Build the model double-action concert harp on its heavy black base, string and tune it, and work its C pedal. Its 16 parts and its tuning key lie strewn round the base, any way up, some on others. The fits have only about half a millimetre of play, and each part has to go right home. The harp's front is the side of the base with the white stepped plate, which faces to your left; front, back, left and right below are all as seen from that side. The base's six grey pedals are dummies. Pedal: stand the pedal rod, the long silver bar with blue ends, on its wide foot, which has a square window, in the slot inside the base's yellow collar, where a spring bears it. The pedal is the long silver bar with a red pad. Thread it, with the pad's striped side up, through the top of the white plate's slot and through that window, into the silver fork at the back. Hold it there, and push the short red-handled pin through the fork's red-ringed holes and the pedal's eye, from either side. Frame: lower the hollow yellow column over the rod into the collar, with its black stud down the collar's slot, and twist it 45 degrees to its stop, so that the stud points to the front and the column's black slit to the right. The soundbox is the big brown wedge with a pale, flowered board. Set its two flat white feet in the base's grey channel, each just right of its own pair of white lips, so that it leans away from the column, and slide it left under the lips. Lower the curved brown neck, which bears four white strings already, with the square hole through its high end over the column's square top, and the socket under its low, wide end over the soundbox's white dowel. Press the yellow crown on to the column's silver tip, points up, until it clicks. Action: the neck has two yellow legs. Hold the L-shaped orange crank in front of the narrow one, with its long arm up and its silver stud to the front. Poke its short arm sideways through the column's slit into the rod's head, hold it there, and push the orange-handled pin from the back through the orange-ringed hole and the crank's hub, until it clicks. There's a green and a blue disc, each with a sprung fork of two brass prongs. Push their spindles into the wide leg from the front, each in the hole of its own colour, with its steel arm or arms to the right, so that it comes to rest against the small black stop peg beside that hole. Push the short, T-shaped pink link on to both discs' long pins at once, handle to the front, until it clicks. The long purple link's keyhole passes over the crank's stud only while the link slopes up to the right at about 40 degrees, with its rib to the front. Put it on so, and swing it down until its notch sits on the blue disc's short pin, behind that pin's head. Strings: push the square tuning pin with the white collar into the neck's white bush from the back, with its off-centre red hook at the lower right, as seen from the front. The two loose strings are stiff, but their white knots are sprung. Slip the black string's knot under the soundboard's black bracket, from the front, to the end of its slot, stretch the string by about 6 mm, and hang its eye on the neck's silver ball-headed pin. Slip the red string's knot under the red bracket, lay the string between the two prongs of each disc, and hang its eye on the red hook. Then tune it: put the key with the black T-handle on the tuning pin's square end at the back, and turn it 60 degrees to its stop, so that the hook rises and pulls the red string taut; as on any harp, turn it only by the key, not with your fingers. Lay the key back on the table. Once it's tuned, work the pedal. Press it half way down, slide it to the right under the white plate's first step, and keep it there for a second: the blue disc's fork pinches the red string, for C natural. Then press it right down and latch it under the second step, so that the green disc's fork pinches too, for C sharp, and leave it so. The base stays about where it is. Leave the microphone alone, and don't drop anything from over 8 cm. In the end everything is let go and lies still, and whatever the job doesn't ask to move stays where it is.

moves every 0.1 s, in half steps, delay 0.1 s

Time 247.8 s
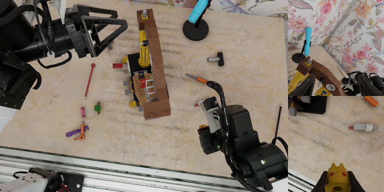C576 R550657262483592534595506530033 L491580307593506537533441426071

R467398571559482518490 L500442436529500446500
R465390573565480520490 L499440430528504440500
R463386571567480517490 L496436428528506436500
R463386569567480517490 L494436426526508436500
